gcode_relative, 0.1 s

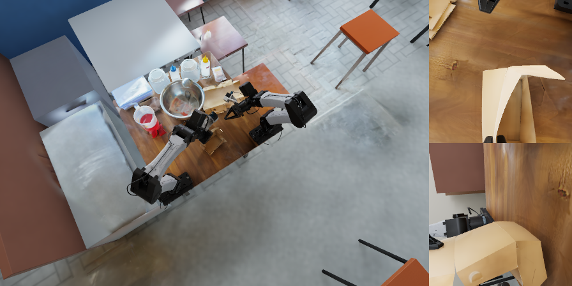R 152 -128 105, 5 95 -32, 0 -32 -95, 0. L 113 14 166, 5 -51 -86, -98 -20 7, 5. Camera -205 188 1128, 25 -17 -95, -55 -84 0

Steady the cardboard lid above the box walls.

T2 G91 G1 X3.0 Y0.3 Z0.2 A0.1 B-1.4 C0.4 S0.0
